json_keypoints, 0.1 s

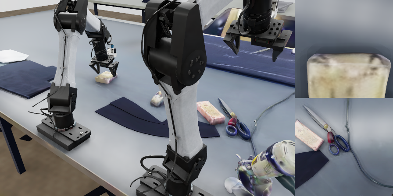R 277 -282 326, 49 -3 -87, -4 -100 1, 95. L 406 434 36, 21 4 -98, 21 -98 0, 95. Camera -377 -412 535, 70 52 -50, 59 -80 0
{"right": {"points": [217.7, -278.5, 430.5, 279.2, -224.3, 325.8, 274.5, -338.9, 326.5]}, "left": {"points": [381.3, 428.4, 153.3, 418.5, 377.6, 36.2, 394.5, 489.6, 36.0]}}

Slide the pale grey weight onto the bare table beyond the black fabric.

{"left": {"points": [382.6, 427.8, 140.1, 416.4, 375.6, 22.6, 393.4, 487.9, 22.0]}}
